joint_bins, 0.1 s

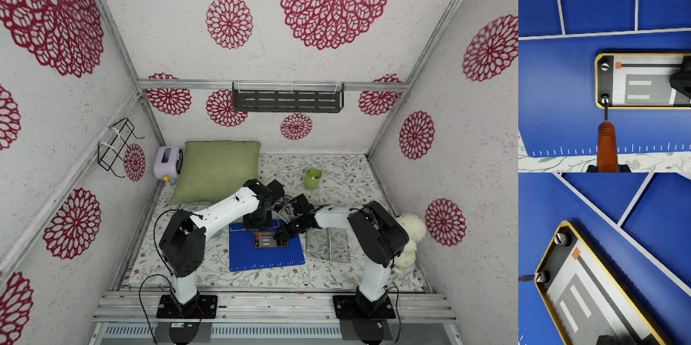R joints 32 108 53 -13 -43 5, 250 -13 18, -11 71 -69, 55 -54 -64, 0. L joints -45 104 88 -75 1 -48, 230 65 121, -1 0 -100, 4 -100 0, 13. Camera -132 71 868, 66 -1 -75, 0 -100 2

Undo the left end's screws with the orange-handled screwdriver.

128 128 128 128 128 128 0 128 130 129 127 128 128 1
